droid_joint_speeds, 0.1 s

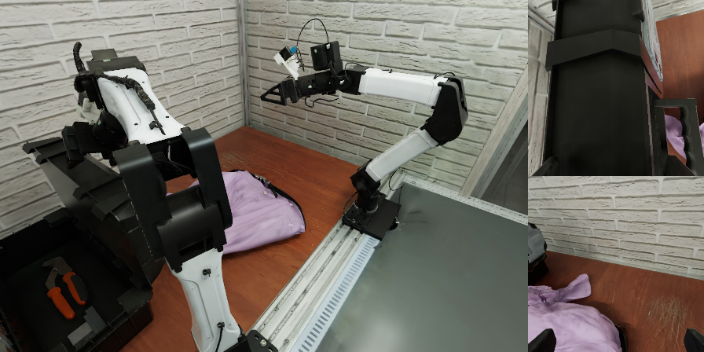R joints 0 56 55 -16 -25 0, 337 -236 337, 87 42 -27, 40 -91 -12, 90. L joints -17 97 108 -66 -29 0, 415 258 309, 62 31 -73, 0 -92 -39, 74. Camera -159 406 606, 51 -63 -58, -78 -63 0

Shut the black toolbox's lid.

[0.00, 0.00, 0.00, 0.00, 0.00, 0.00, 0.00, 0.40, -0.14, -0.10, 0.08, 0.40, 0.15, 0.17]
